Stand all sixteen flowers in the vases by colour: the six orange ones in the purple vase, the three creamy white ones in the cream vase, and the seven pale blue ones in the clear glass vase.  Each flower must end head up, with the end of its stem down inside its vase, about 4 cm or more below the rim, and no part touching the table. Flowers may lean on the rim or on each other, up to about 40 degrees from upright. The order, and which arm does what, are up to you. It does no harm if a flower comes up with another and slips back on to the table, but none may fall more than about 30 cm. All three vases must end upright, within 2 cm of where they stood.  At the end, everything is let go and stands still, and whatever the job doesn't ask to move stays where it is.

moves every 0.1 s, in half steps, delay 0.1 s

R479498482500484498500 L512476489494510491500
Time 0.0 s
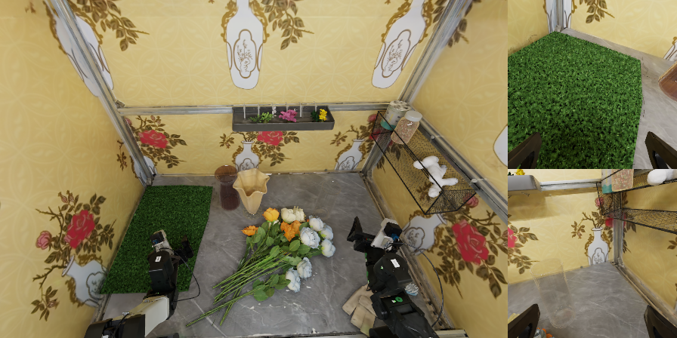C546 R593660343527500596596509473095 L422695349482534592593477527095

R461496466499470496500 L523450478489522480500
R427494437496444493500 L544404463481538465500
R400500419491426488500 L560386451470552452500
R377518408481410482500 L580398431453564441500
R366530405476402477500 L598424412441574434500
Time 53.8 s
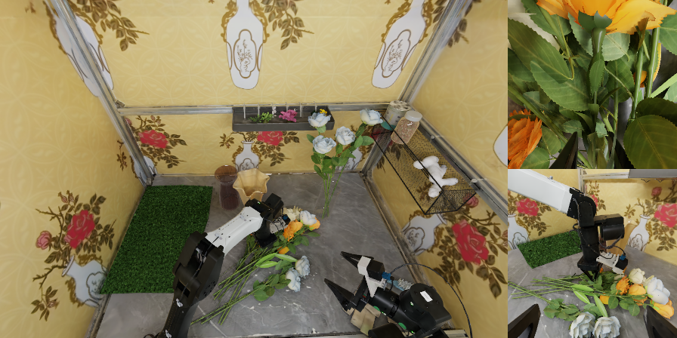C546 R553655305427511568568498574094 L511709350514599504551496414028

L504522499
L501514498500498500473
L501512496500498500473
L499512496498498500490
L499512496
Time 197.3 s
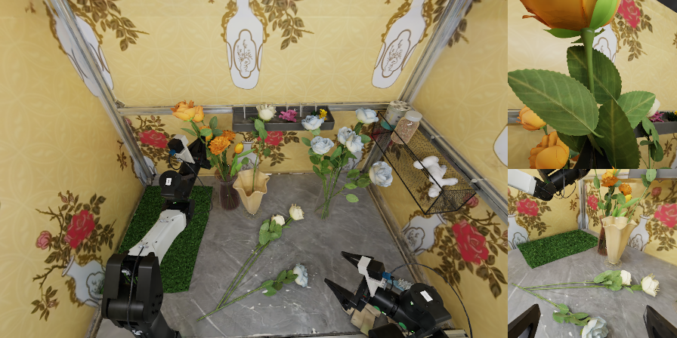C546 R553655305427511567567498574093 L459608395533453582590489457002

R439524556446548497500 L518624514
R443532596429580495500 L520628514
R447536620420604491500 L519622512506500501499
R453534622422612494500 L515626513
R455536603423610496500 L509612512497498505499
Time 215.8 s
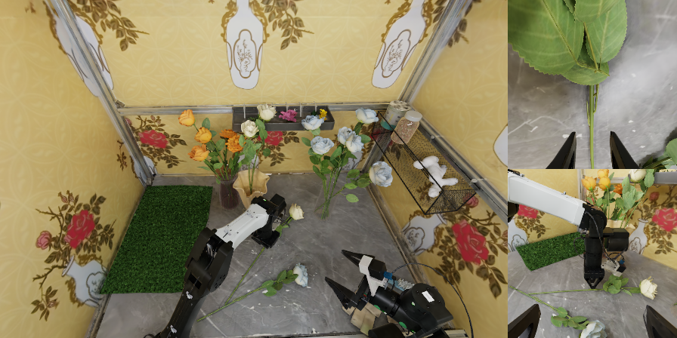C546 R553653306427509568568497573093 L510714350506600496581492442031

R499514496 L504510509508506506500
R499514496 L501510506506506507500
R499514496 L499510504506506507500
R499514496 L499510504506506507500
R499514496 L499510504506506507500
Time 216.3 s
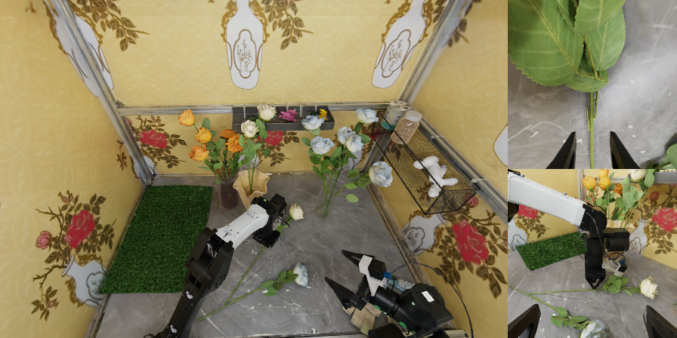C546 R553653306427509568568497573093 L511714351507600497581492442031

R500514498 L499510504506506507500
R498512499 L499510504504506507500
R498512500 L499510502504504509500
R498512500 L499510502504504507500
R500512502 L499508504506504507500
R500512502 L499508504506504507500
R500512502 L499508504506504507500
R498512500 L499508502504504507500
R498512500 L499508502504504507500
R500512500 L499508502504504507500
R500512502 L499508504506504507500
R500512502 L499508504506504507500
R498512500 L499508502504504507500
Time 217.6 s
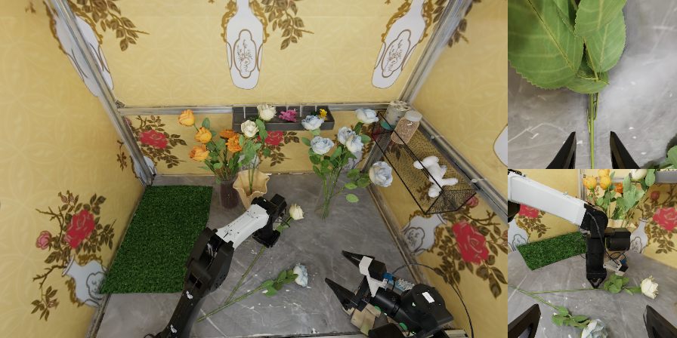C546 R553653305427509568568497573093 L511714351507600498581493442031

R498512500 L499508502504504507500
R500512500 L499508502504504507500
R500512502 L500508502503504505500
R500512502 L501506504503504505500
R498512500 L500506502503504505500
R498512500 L503518503506506507500
R500512502 L505528505509508510500
R500512502 L503536503507508511500
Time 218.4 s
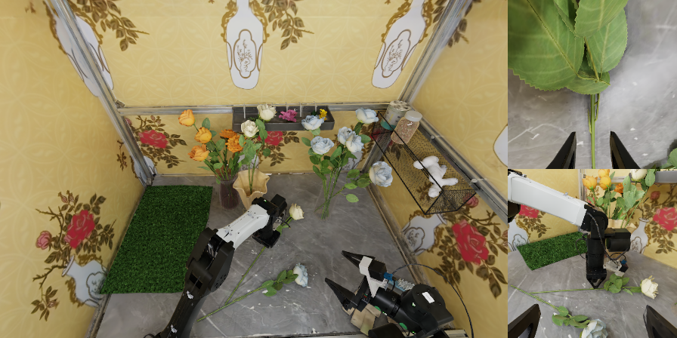C546 R553653305427509568568497573093 L511715351506600498581494441031

R500512502 L500540502504506509500
R498512500 L497538503504504507500
R498512500 L497534505505504505500
R500512502 L498532507505504505500
R500512502 L498530507505504505500
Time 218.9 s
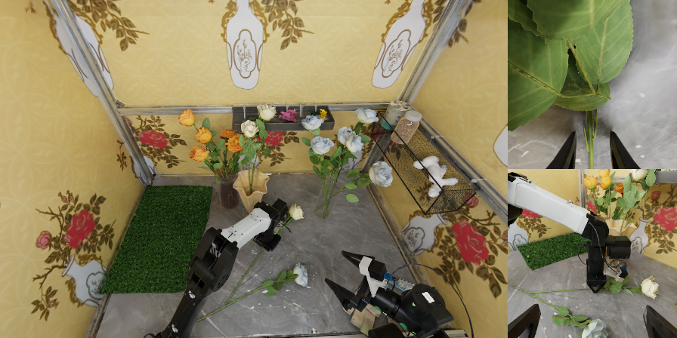C546 R553653305427509568568497574093 L511720350504600499580496440031

R500512502 L500524508505504505500
R500512502 L498522507505504505500
R500512502 L498522507505504505469
R500512502 L498522507505504505469
R500512502 L502522501503504503489
